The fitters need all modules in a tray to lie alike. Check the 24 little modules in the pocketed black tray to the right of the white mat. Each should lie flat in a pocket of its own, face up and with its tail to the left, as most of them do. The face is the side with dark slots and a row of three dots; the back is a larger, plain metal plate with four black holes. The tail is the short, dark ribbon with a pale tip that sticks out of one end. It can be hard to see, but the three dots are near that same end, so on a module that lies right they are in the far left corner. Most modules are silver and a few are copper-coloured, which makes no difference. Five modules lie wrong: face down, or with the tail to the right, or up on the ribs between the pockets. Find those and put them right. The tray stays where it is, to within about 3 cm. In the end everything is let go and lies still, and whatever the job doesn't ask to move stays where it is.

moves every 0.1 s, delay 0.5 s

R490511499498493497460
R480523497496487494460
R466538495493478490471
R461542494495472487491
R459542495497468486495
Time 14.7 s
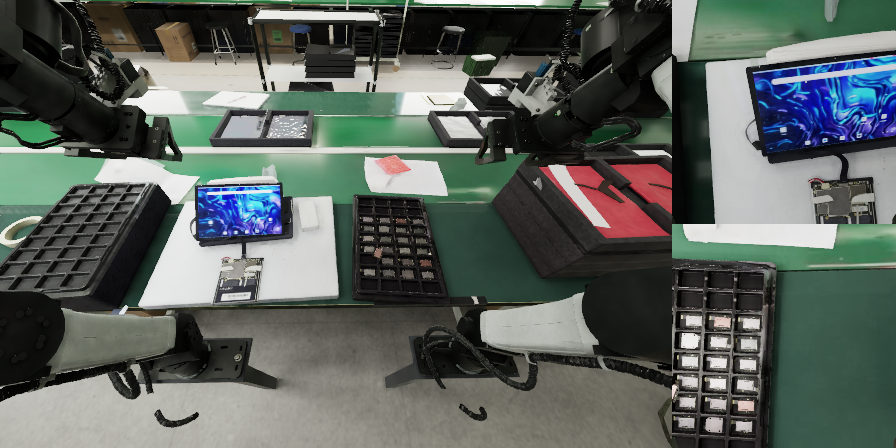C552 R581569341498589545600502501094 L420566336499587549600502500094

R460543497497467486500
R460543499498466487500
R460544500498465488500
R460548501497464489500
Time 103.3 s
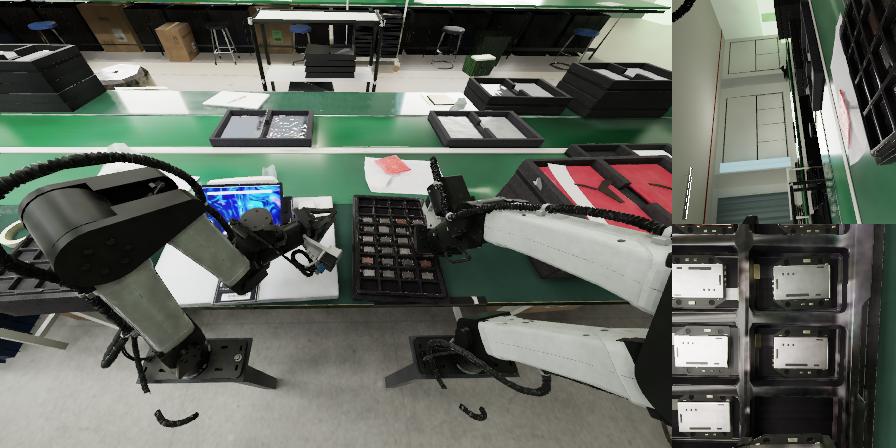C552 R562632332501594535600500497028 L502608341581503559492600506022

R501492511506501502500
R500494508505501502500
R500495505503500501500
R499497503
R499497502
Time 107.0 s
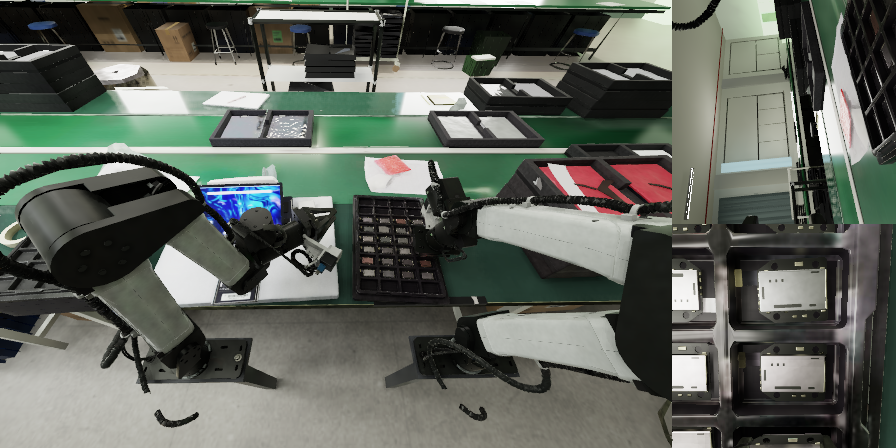C552 R563637334502595531600499496028 L502608341581503559492599506022

R500499500
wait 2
R500502499499500500514
R500504499499500500505
R500500499501500500500
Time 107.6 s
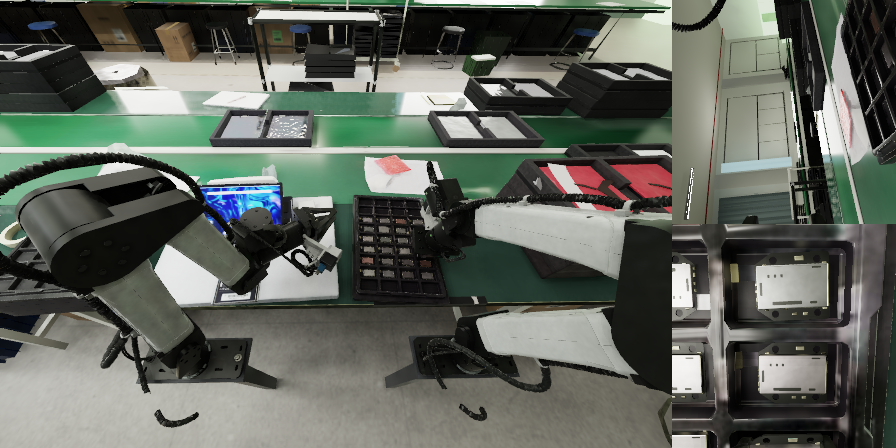C552 R563638333502595530600499496028 L502608341581503559492599506022

R500497499503500501500
R500491498506500501500
R500487498508500501500
R500484499505500501500
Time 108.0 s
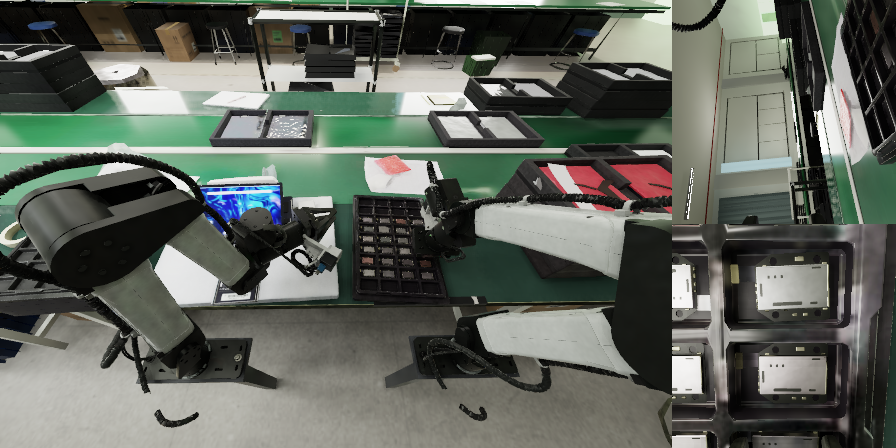C552 R563638333502595530600499496033 L503608341581503559492599506022

R499484501500500501500
R493485512491500500500
R488482524485500501500
R481487538478500501500
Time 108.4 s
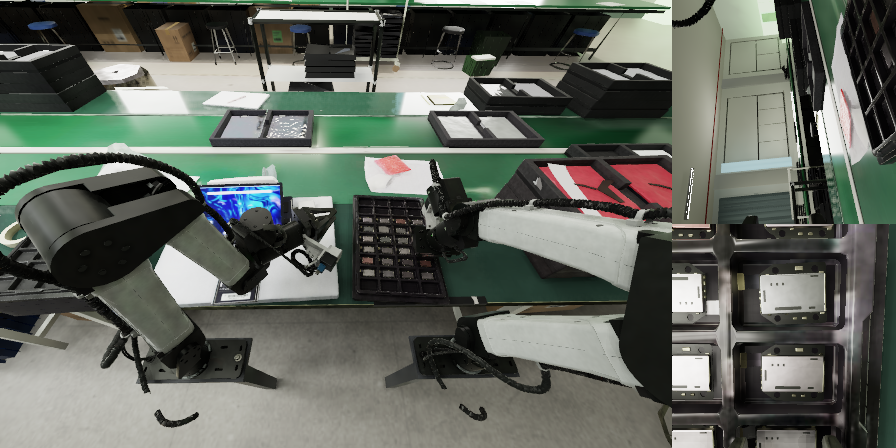C552 R563635334501594535600501496033 L503608341581503559492599506022

R477497539473500502500
R478505527473501501500
R480509512476501501500
R486511492481501500500
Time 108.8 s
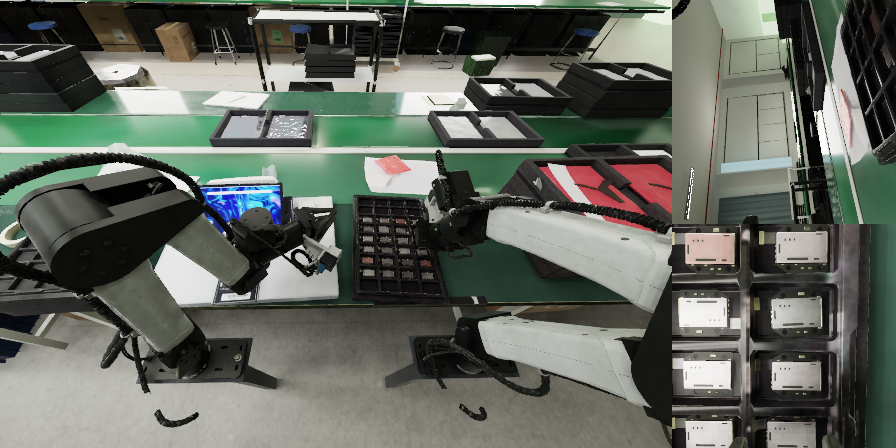C552 R562629338500592538600502496033 L503608341581503559492599506022

R490512484485502500500
R492513481488502500500
R492513484490502499500
R492513486491502499500
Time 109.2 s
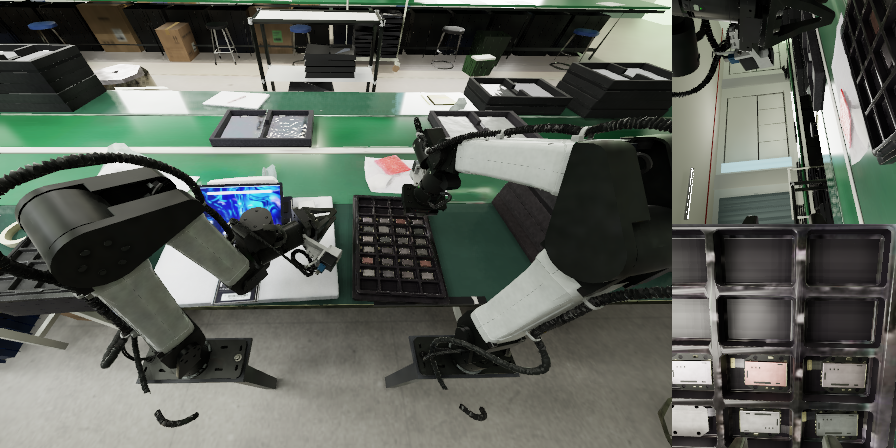C552 R555625357498597524600503497033 L503608341581503559492599506022

R494514487491502499500
R496513487492502499500
R497513488492502499500
R497512488492502499500
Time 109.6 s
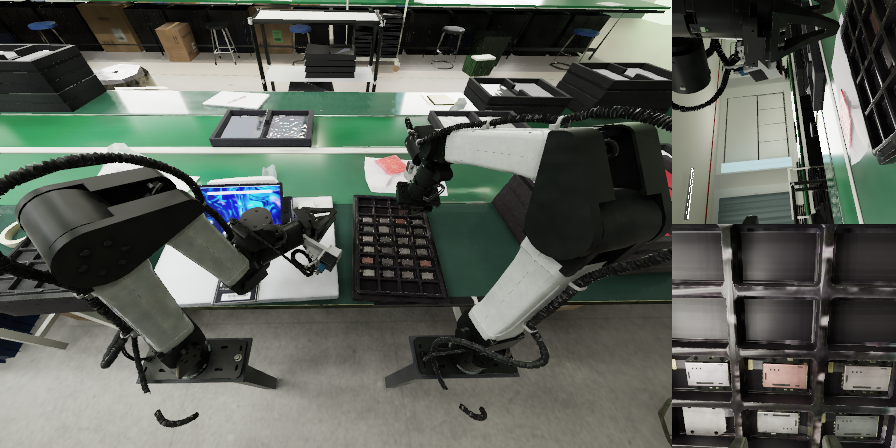C552 R553626357497599517600504497033 L503608341581503559492599506022

R497512488492501499500
R497512488492501499500
R497512488492501499500
R497512488492501499500
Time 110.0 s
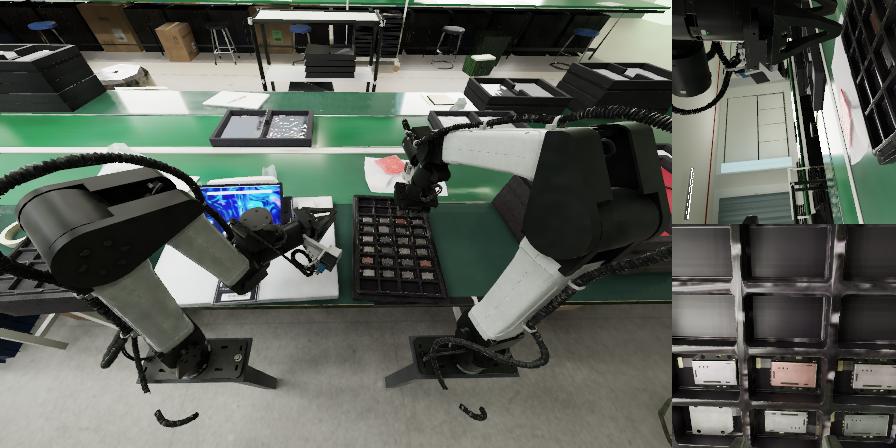C552 R552626357497599516600504497033 L503608341581502559492599506022

R497512488492501499500
R498511488493501499500
R499507490495501499500
R500503494497501499500
R501502495
R501502495
R501502496
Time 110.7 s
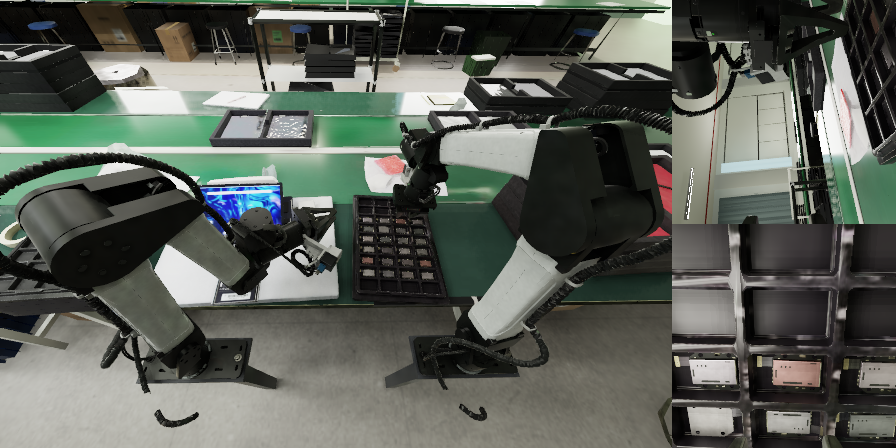C552 R551628356497599513600503496033 L503608341581502559492599506022

R501502496
R501502496
R501502496
R501502496
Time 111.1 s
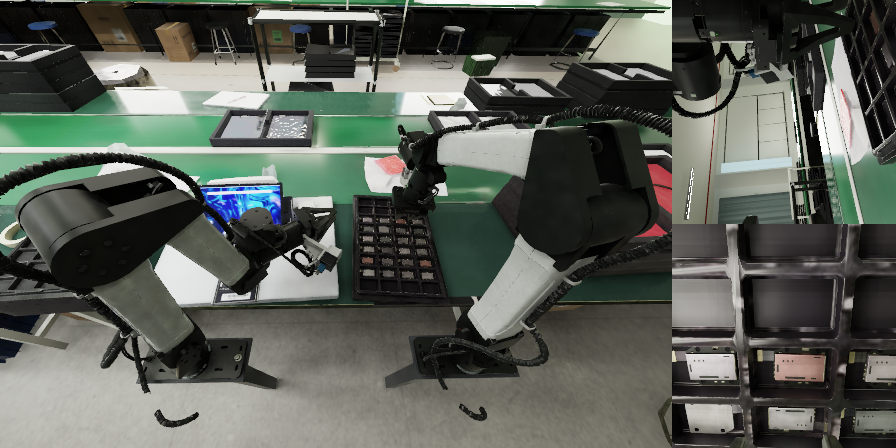C552 R551629355497599511600503495033 L503608341581502559492599506022

R501502496
R501502497
R501502497
R501502498
hold
R501501499
hold
R501503497498500499500
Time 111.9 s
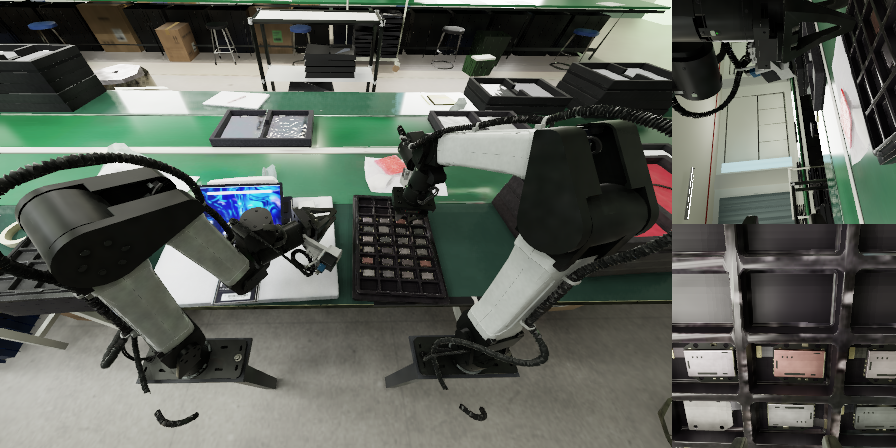C552 R551629354498599510600503495033 L503608341581502559492599506022

R500505495
R500507494497500499500
R500506495
R501508495497500499500
R501509495497500499500
R502509496497500499500
R501510496497500499500
R501510496496500499500
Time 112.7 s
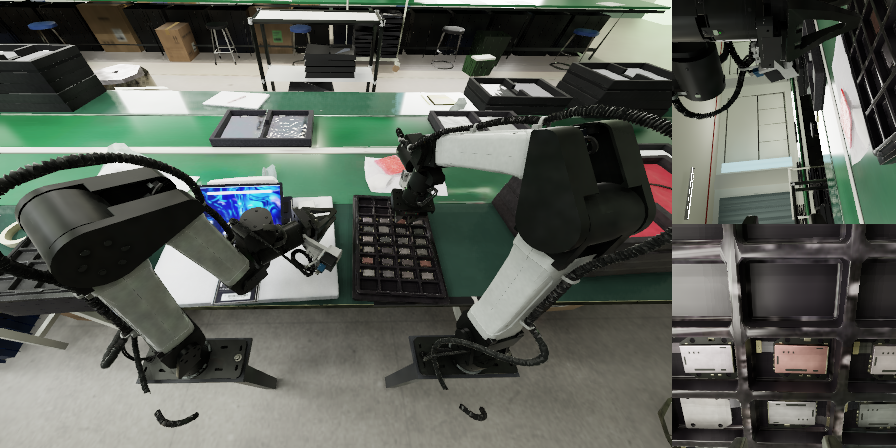C552 R551630353498600508600502495033 L503608341581502559492599506022

R502509497497500499500
R502509497497500499500
R501508497497500499500
R502507497
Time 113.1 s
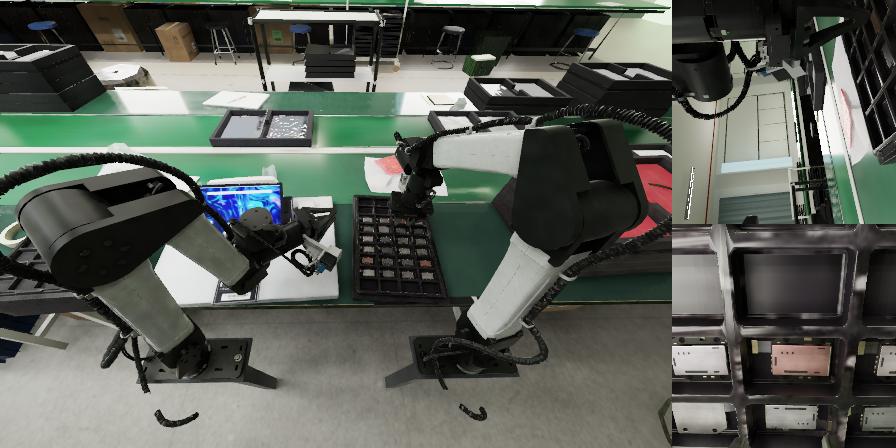C552 R551632352499600506600502495033 L503608341581502559492599506022

R502509497497500499500
R502509496497500499500
R502509496497500499500
R502509496497500499500
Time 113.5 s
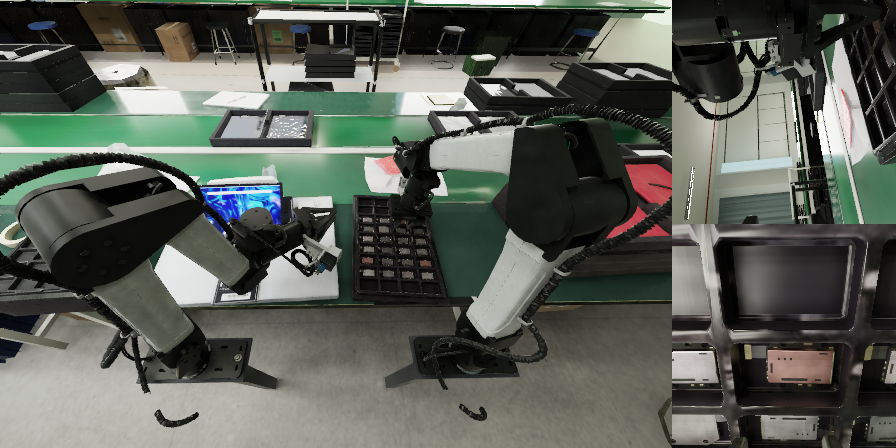C552 R551635352499600502600501495033 L503608341581502559492599506022

R502509496497500499500
R502508496497500499500
R500500500500500500500
hold
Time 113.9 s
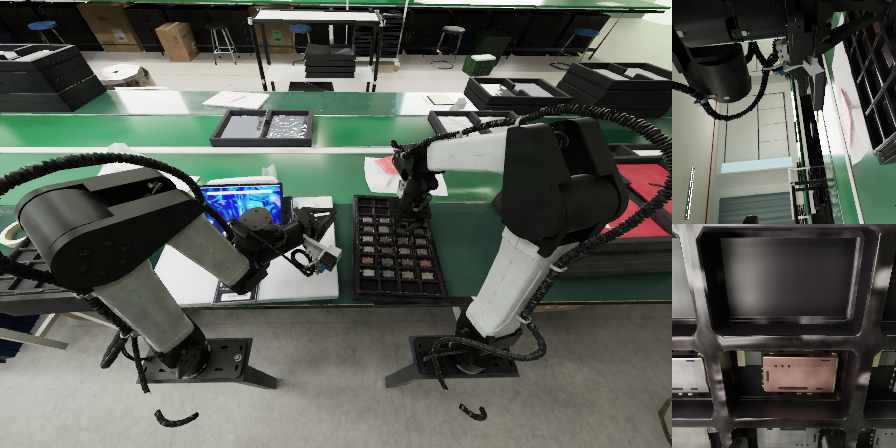C552 R551637351500600500600500495033 L503608341581502559492599506022

hold
hold
R500502500500500500492
R500504500500500500492
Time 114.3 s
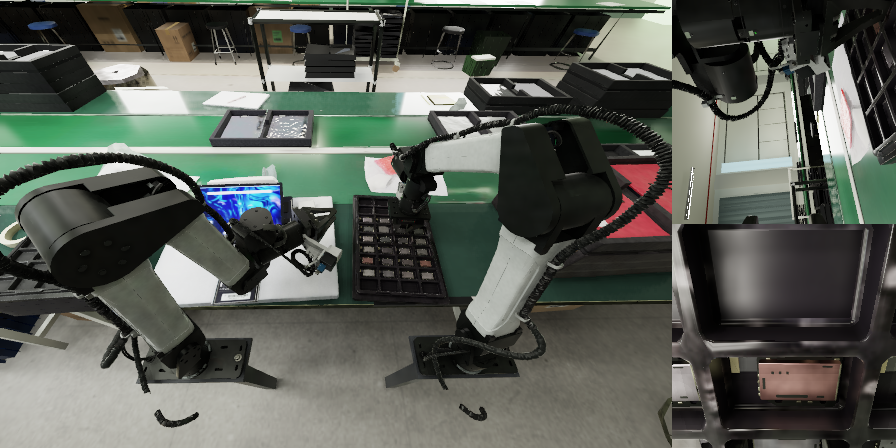C552 R551638350500600498600499495033 L503608341581502559492599507022

R500501499501500500495
R500497499502500501500
R500491499504500501500
R500485499506500502500
R494475499506487503507
R487464502505475504500
R477452502504457505500
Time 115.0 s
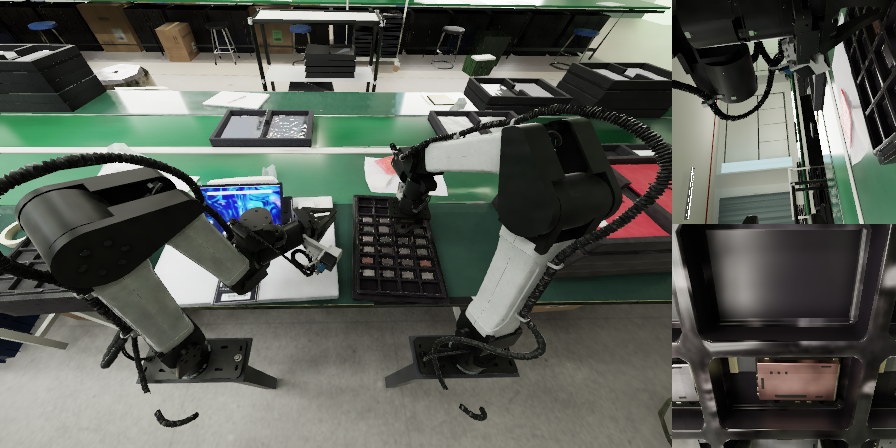C552 R551638350501600498600499495028 L503608341581502559492599507022

R470442502504444506500
R466443500505435507500
R465450496505430508500
R464463493505428508500
R462472493505427508500
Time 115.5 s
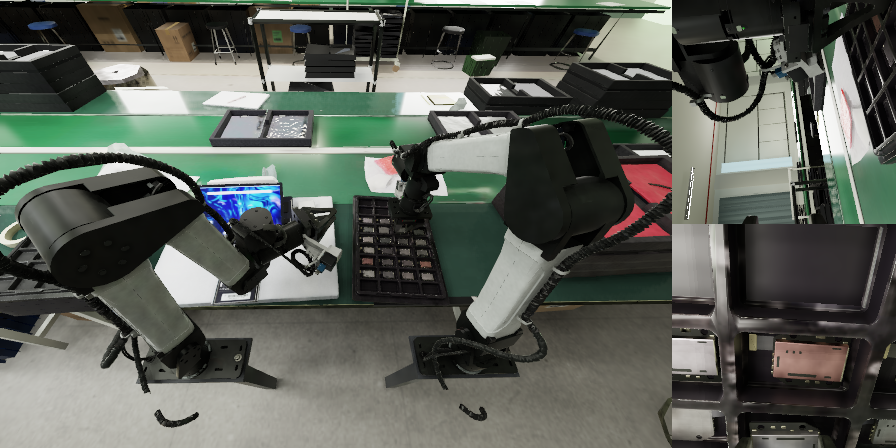C552 R550634349500600499600501506028 L503608341581502559492599507022

R460479494507427509500
R459484496507427509500
R459489497508428509500
R459490498509428510500
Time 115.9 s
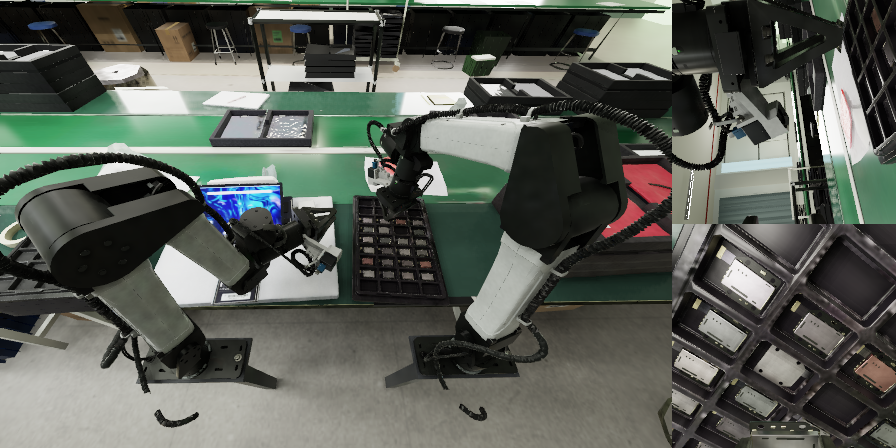C552 R539622351493600500579505561028 L503608341581502559492599507022

R461488498510433511500
R463487498510438511500
R471486497508454509500
R478487496505467507500
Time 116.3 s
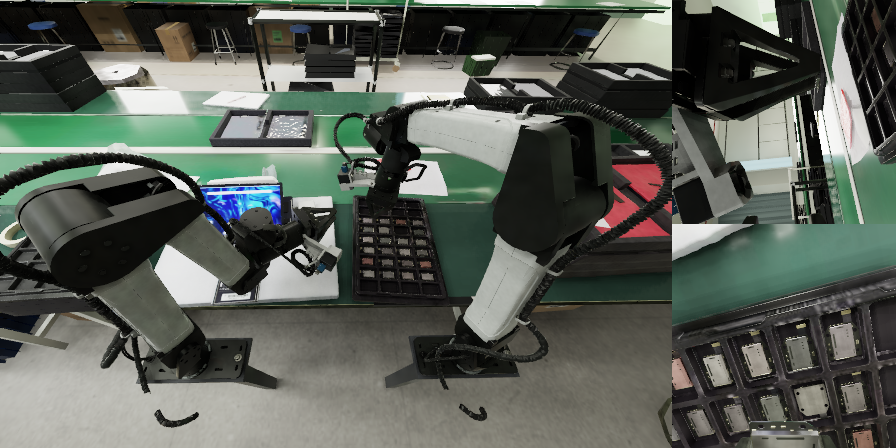C552 R527616349487599498522504597028 L503608341581502559492599507022

R485488495503480505500
R489488496501488504500
R491490496500493503500
R492490497500495503500
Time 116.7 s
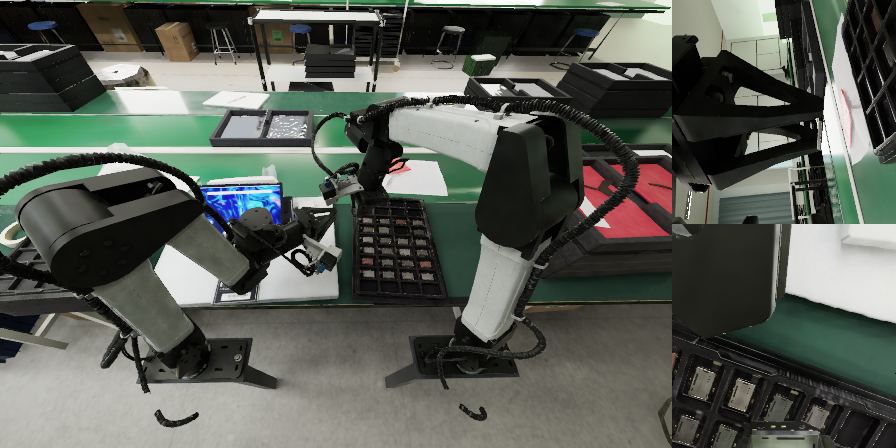C552 R515615348481598496462496592028 L503608341581502559492599507022

R494492498500496503500
R495493499500496503500
R496493500500497503500
R495493500500497503500
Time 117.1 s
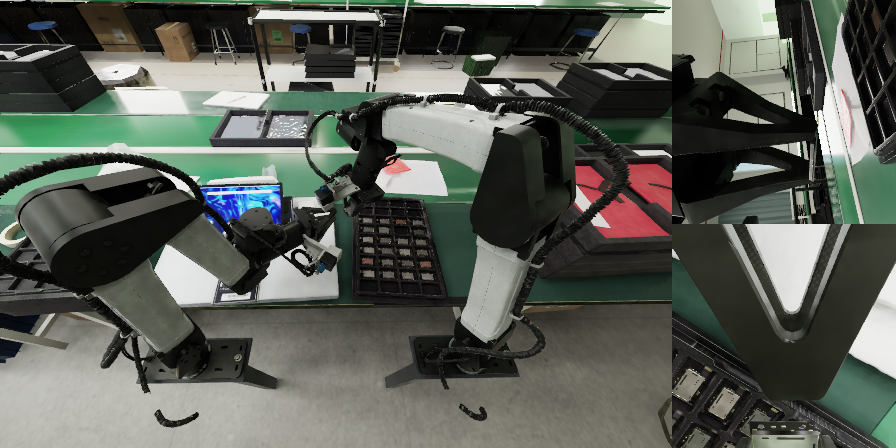C552 R512613347479598495445492583028 L503608341581502559492599507022

R495493500500497503500
R495493500500497503500
R495493500500497503500
R495493501500497503500
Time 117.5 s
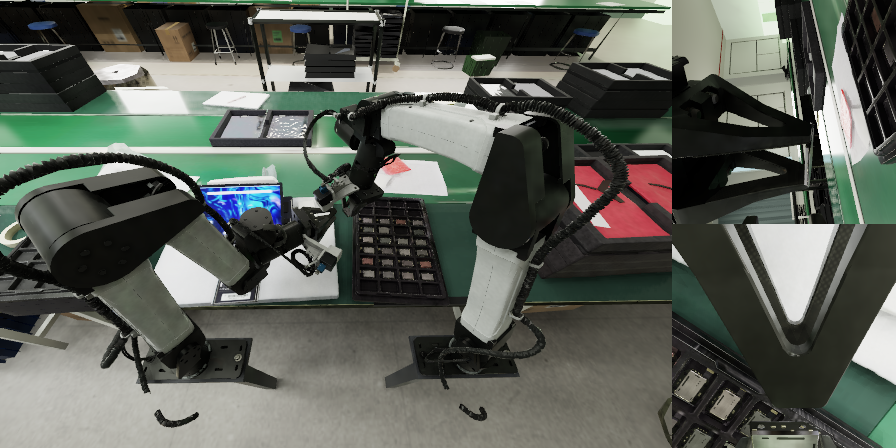C552 R511612346479598495444492582028 L503608341581502559492599507022

R496495500500497503500
R498498499
hold
hold
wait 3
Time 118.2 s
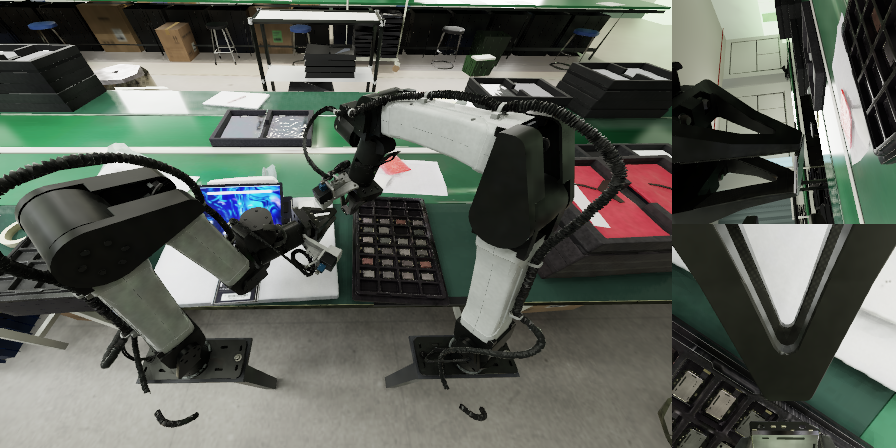C552 R510611346477597495443491581028 L503608341581502559492599507022

hold
hold
R498500499
R496499497
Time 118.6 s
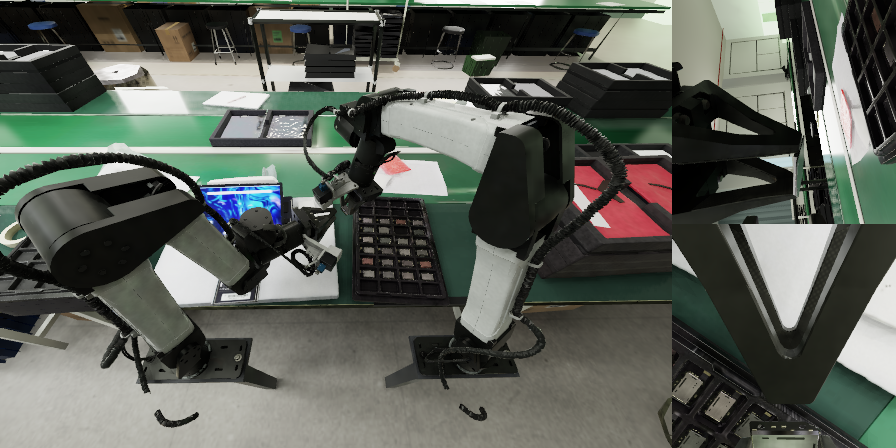C552 R510611346476597494442491581028 L503608341581502559492599507022

R492498495
R489498493
R488497492
R488497493
R489496494500503500500
R488495495501504500500
R490495496501504500500
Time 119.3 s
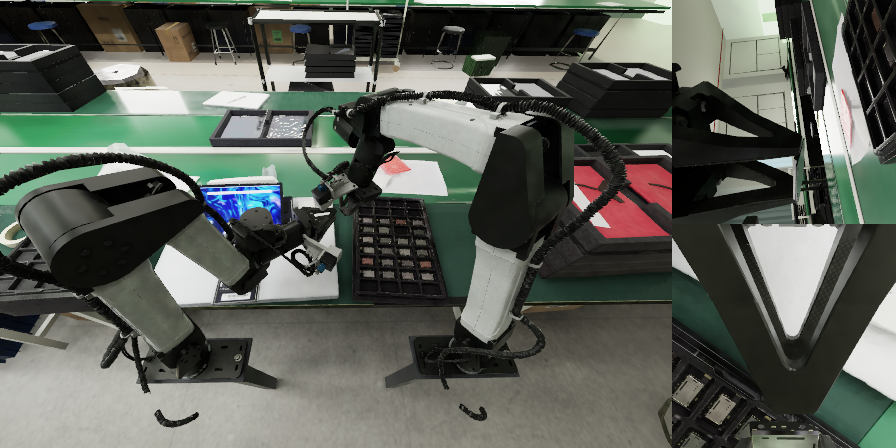C552 R509611345476597494440491580028 L503608341581502559492599507022

R491495498501504500500
R494495500501504500500
R496496501502503500500
R498497501501503500500 L500500500500500500477
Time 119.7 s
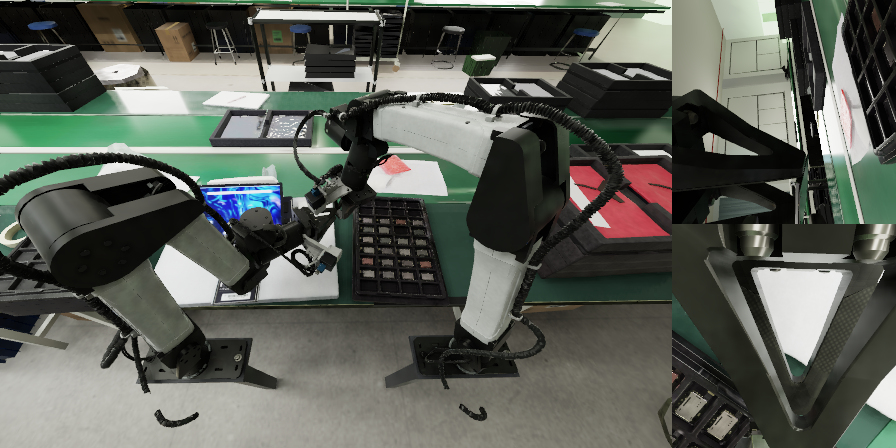C552 R505611342477597493439491579028 L503608341581502559492599507022

R498497502501503500500 L500500500500500500477
R499498502501503500500 L500497500501500499493
R498498501 L500494499503501498500
R498498501 L500494499503501498500
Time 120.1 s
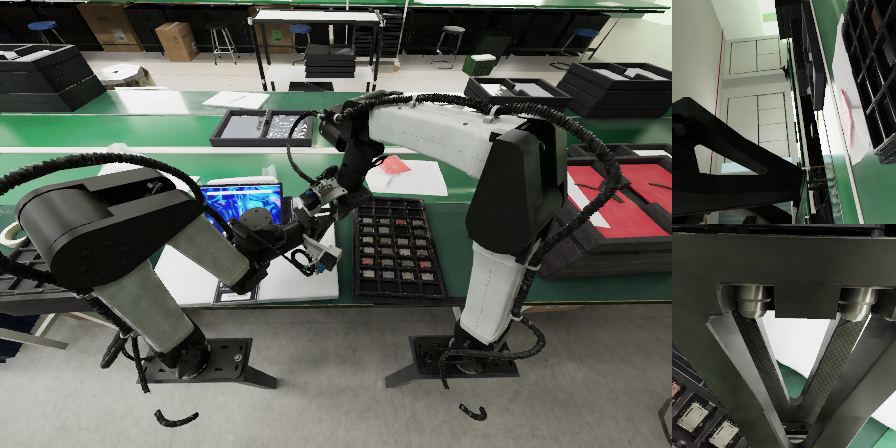C552 R503610341476597493440491579028 L503608341581502559492599507022

R498498501 L501494499503501498500
R498498501501503500521 L501494499502501498499
R498498501501503500521 L501494499503501498499
R499498501501502500512 L501497499
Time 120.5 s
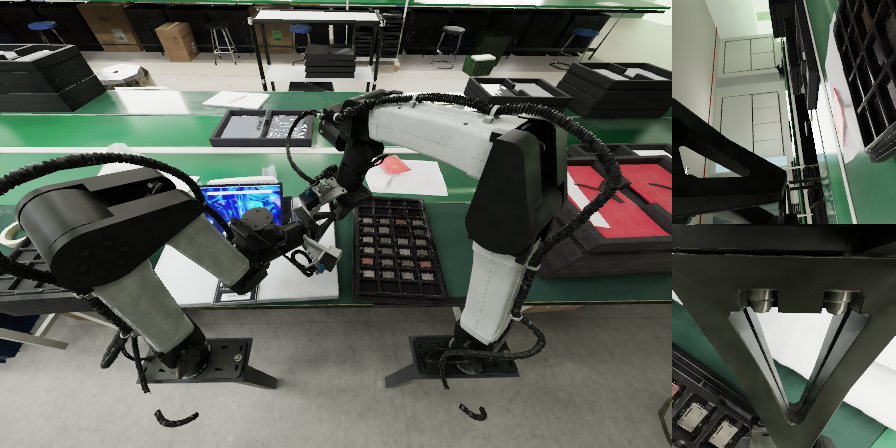C552 R503610341476597493440491579028 L502609341580505559491599504001

R499498502
R499498502 L501504499
R499498502 L501506499
R499492501 L501507499
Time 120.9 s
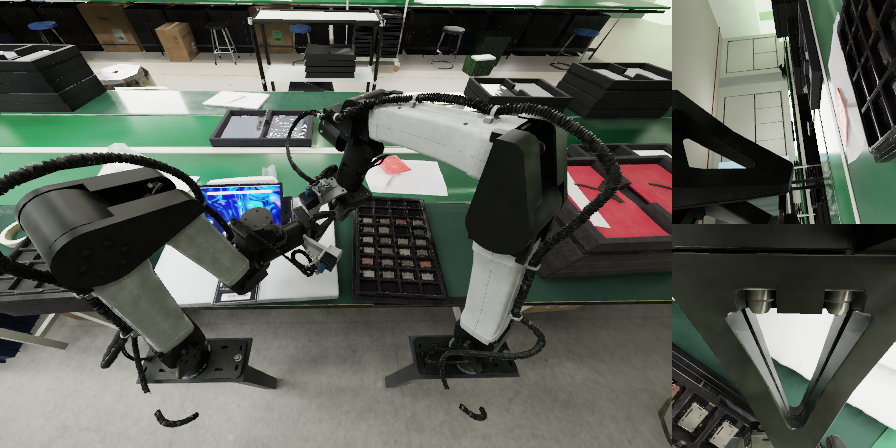C552 R503610341476597493440491580042 L502608341580503559492600506001

R500485500501503500500 L501507499
R500480500499514499500 L501507499
R501479499496525497500 L501507499
R503484498492544495500 L501507499
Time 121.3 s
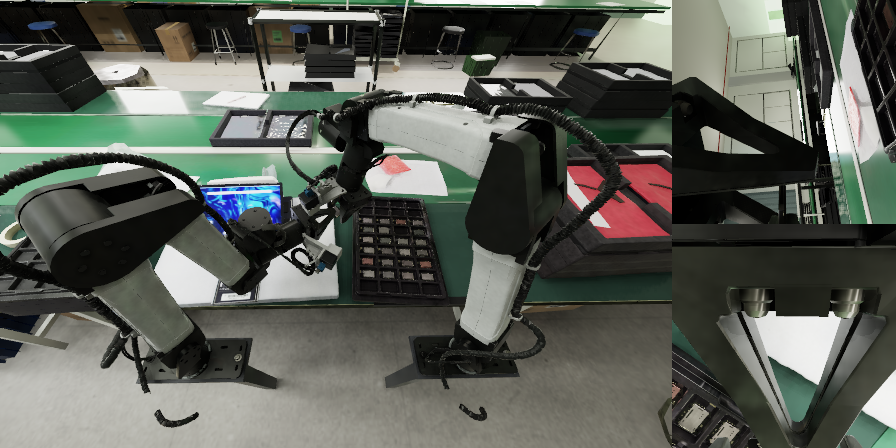C552 R503610341476597493441491580048 L502606341580500559494599509001

R504490498489558493500 L501507499
R506496499488570492500 L501506499
R506496501488576492500 L501505499
R505495503490580493500 L500503499
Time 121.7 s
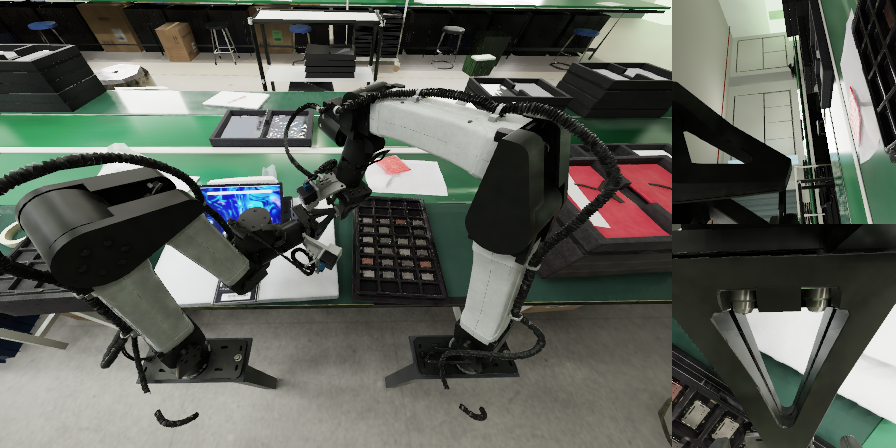C552 R503606341475597494445491583048 L502606341580500559494599509001

R506494504491582493500 L500503499
R505493505492583494500 L500503499
R506492506493583495500 L500503499
R506491506495583495500 L500503499
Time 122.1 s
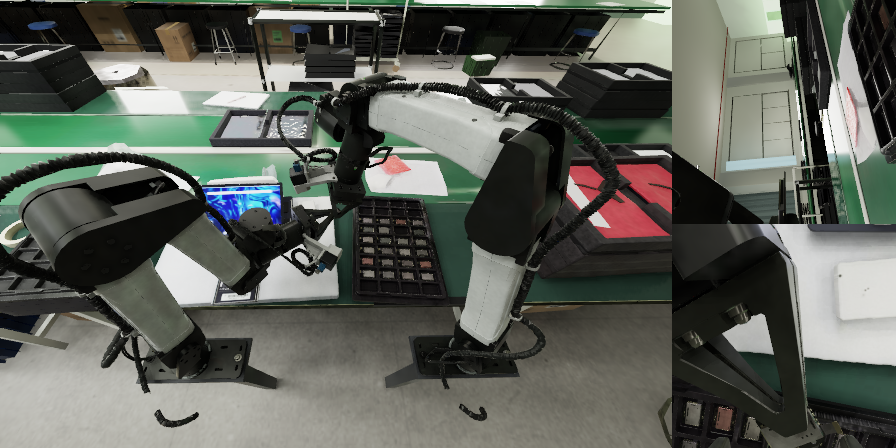C552 R502604340478597494494505600048 L502607341581500559494599508001

R506490507496584496500 L500503499
R505489507497584497500 L500503499
R506488508498584498500 L500503499
R506488508500583498500 L500503500
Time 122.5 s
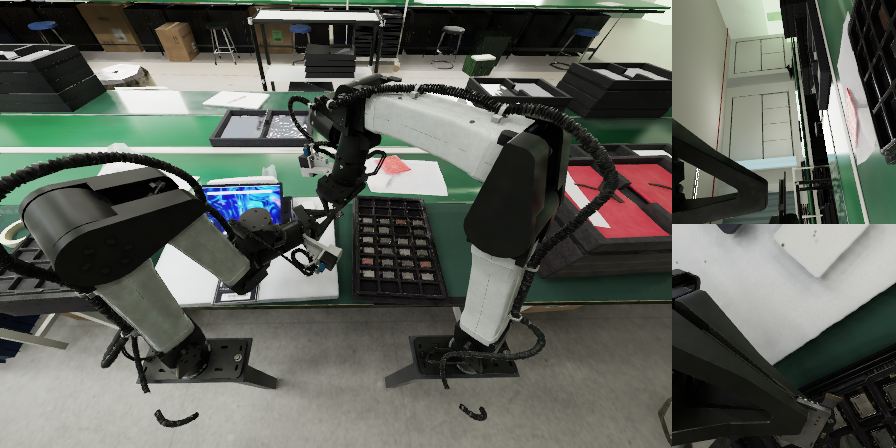C552 R502604339482598496564515575048 L503607341581500559494599508001

R507488508501582499500 L500503499
R507490507502571499500 L500503500
R507492508503560499500 L500503500
R507494508505540499500 L500503500
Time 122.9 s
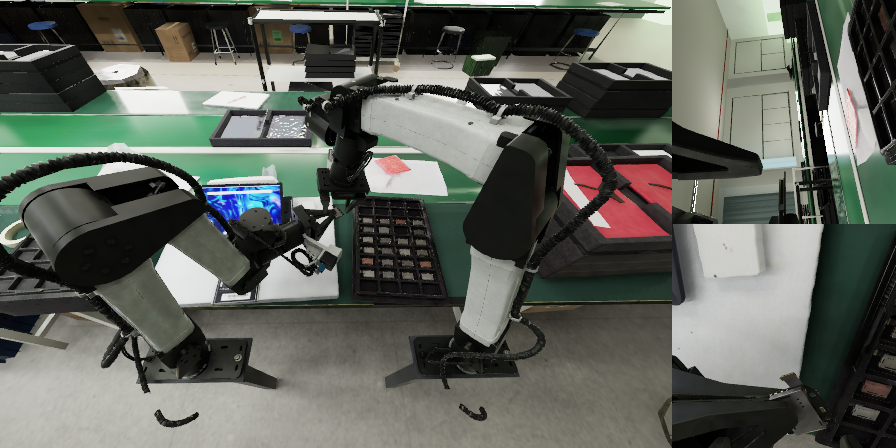C552 R502604339486599499599514507048 L503607341581500559494599508001

R507497508506525499500 L500502500
R506499508506514498500
R506502508506508498500
R505502508507505499500
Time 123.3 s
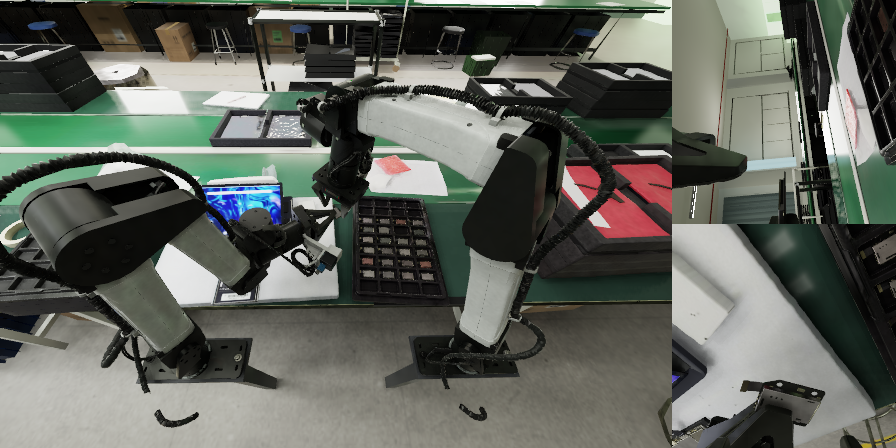C552 R502604339489599502579510439048 L503607341581501559494599508001

R505504509507503498500
R504502509508503499500
R504499510508502499500
R504498509508502499500
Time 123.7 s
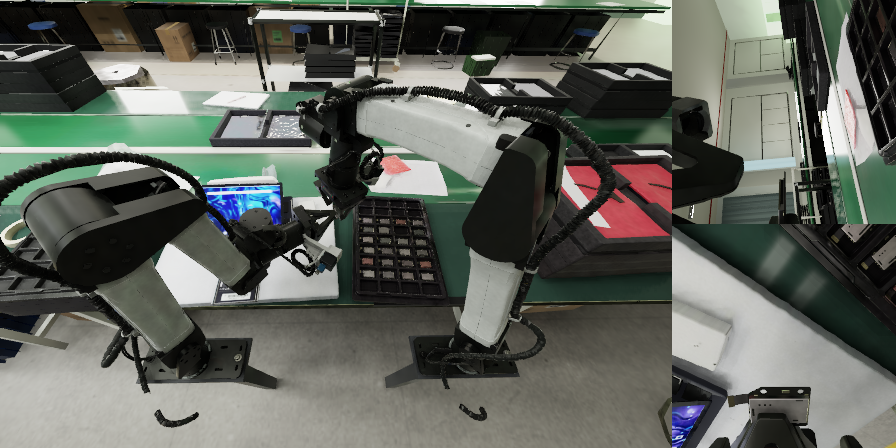C552 R503604339491600503561508421048 L503607341581501559493599508001

R504495509508502499500
R505495509508502499500
R505495508508502499500
R505495508508502499500
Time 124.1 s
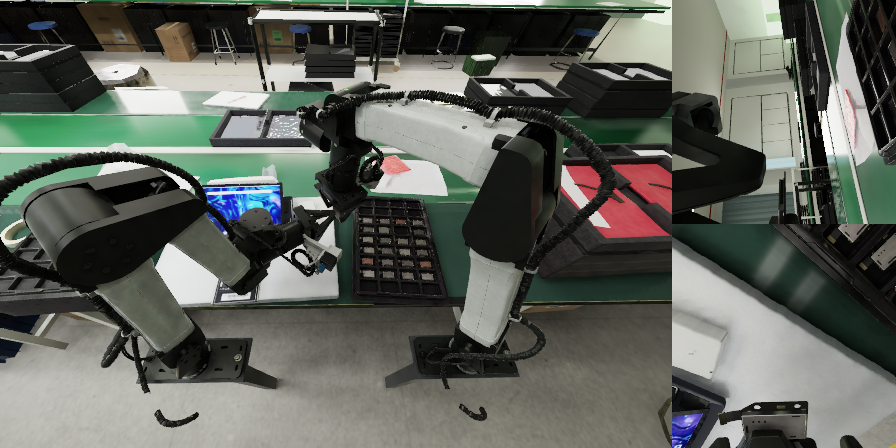C552 R503607339491600502559507420048 L503607341581501559493599508001

R505494508508502499500
R505493508508501499500
R505493508508501499500
R505493508508501499500
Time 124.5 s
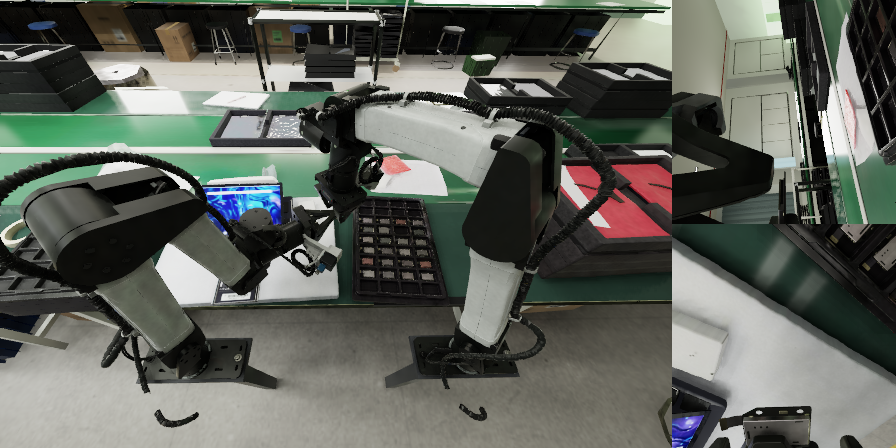C552 R503607339491600502559507420048 L503607341581501559493599508001

R505493508508501499500
R505493508508501499500
R505493508508501499500
R504493507507501499500
